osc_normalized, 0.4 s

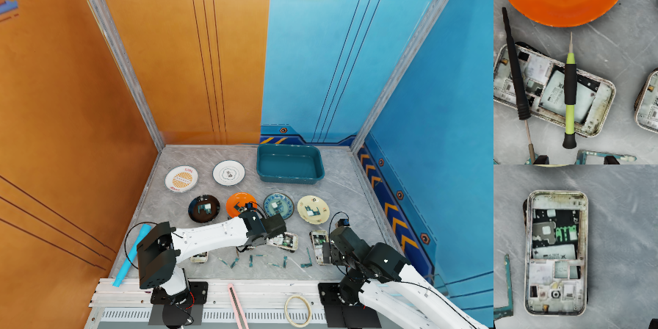R 120 -268 107, 44 -3 -90, -4 -100 1, 92. L 171 52 110, 36 6 -93, 10 -99 -2, 35. Camera -125 64 874, 65 0 -76, 1 -100 0

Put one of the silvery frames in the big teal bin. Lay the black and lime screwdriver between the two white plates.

[0.153, 0.050, -0.218, -0.005, -0.095, -0.044, -1.00, 0.114, 0.050, -0.213, -0.005, -0.003, -0.003, 0.26]
